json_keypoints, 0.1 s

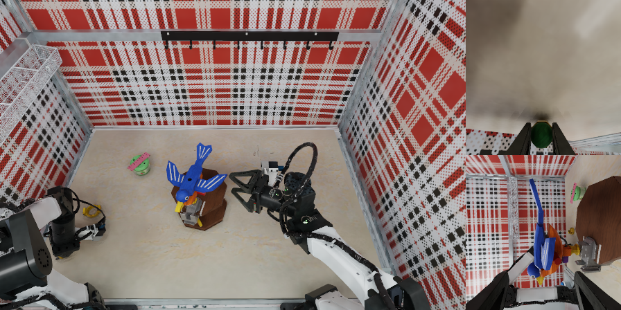R 283 -74 257, 47 88 -9, -3 -9 -100, 68. L 186 463 19, -19 33 -93, -86 -51 0, 21. Camera -124 -61 876, 64 -1 -77, -1 -100 1
{"right": {"points": [226.7, -179.8, 267.9, 284.3, -70.5, 300.8, 281.4, -78.1, 213.0]}, "left": {"points": [208.4, 423.6, 130.0, 168.1, 452.5, 18.8, 203.0, 473.3, 19.0]}}

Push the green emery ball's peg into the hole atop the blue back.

{"right": {"points": [226.7, -179.7, 267.8, 284.2, -70.4, 300.8, 281.4, -78.0, 213.1]}, "left": {"points": [207.7, 417.1, 162.5, 177.2, 448.7, 50.4, 194.3, 459.1, 50.4]}}
